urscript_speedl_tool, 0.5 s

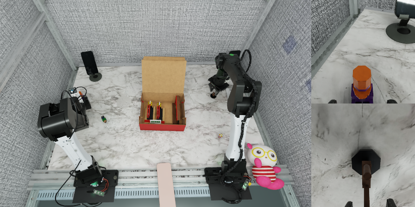R 345 795 605, 0 100 -1, 59 -1 -80, 30. L -440 804 566, -31 35 88, 94 0 33, 48. Camera 856, 0 84 55, 100 0 0

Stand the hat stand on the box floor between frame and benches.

speedl(in_tool([-0.002, 0.000, 0.014, 0.00, 0.00, 0.00]), a=5) # right
rq_move(176) # right
speedl(in_tool([0.000, 0.000, 0.000, 0.00, 0.00, 0.00]), a=5) # left
rq_move(129) # left
